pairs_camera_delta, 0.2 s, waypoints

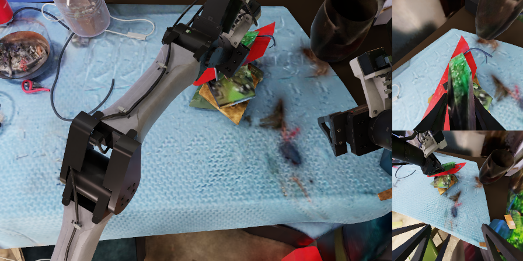R 254 -29 680, -27 -27 93, 94 -30 18, 91. L 78 -170 881, 37 -14 92, 75 62 -21, 40. Camera 847, 2 -44 -90

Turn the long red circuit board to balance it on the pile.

R: position x=+0 y=+0 z=+0 rotation rx=+0.0 ry=-0.1 rz=+0.0 grip=+1 | L: position x=-6 y=-24 z=-13 rotation rx=+3.9 ry=-0.8 rz=-3.0 grip=-40
